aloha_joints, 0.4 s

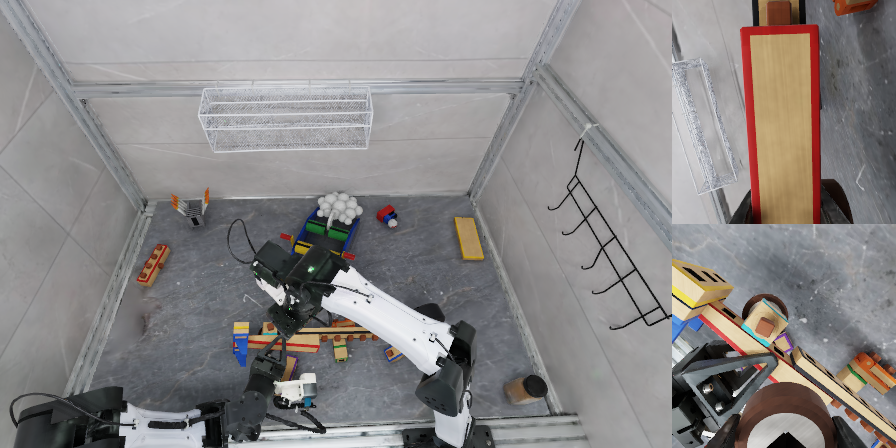R joints 56 110 116 -82 -3 12, 218 37 215, 8 24 -97, 70 -70 -11, 51. L joints -76 79 11 51 -56 86, 203 69 122, 93 -33 -16, -10 20 -97, 31. Camera -67 -30 912, 61 -4 -79, -5 -100 2
[-1.332, 1.380, 0.190, 0.898, -0.972, 1.498, 0.35, 0.981, 1.913, 2.030, -1.436, -0.060, 0.211, 0.56]

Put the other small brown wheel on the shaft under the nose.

[-1.325, 1.376, 0.202, 0.924, -0.973, 1.494, 0.00, 1.023, 1.915, 2.032, -1.391, -0.072, 0.194, 0.11]
